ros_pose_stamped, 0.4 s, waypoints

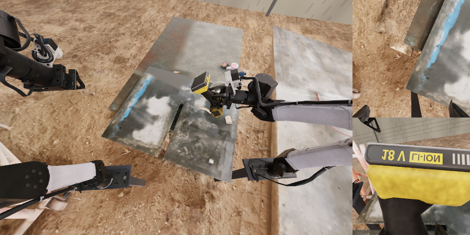R 294 -88 229, 26 96 -10, 94 -28 -19, 44. L 272 428 316, 43 0 -90, 4 -100 1, 82. Camera -48 83 648, 49 -5 -87, -5 -100 2
right_pose: {position: {x: 0.2939, y: -0.0879, z: 0.2294}, orientation: {x: -0.630, y: -0.391, z: -0.491, w: 0.457}}
right_gripper: {position: 0.0438}
left_pose: {position: {x: 0.2721, y: 0.4280, z: 0.3165}, orientation: {x: 0.976, y: 0.019, z: 0.218, w: 0.002}}
left_gripper: {position: 0.0821}

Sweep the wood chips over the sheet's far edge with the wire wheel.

right_pose: {position: {x: 0.2187, y: -0.0765, z: 0.2309}, orientation: {x: -0.606, y: -0.434, z: -0.454, w: 0.488}}
right_gripper: {position: 0.0000}
left_pose: {position: {x: 0.2721, y: 0.4280, z: 0.3163}, orientation: {x: 0.976, y: 0.019, z: 0.218, w: 0.003}}
left_gripper: {position: 0.0824}
